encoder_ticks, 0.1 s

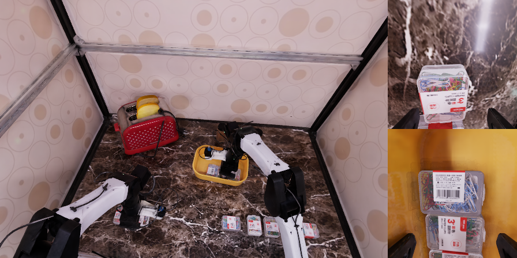R joints 23 138 123 -72 -14 -58, 425 -84 50, -6 23 -97, 98 -16 -9, 87. L joints -17 84 47 -59 0 73, 188 249 44, -11 2 -99, -99 -2 11, 74. Camera -44 24 859, 65 4 -76, 8 -100 2
2309,3623,3448,1224,1891,1392,87,1856,3004,2582,1373,2047,2881,74

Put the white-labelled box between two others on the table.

2313,3634,3431,1258,1905,1395,86,1905,2958,2633,1326,2040,2942,75
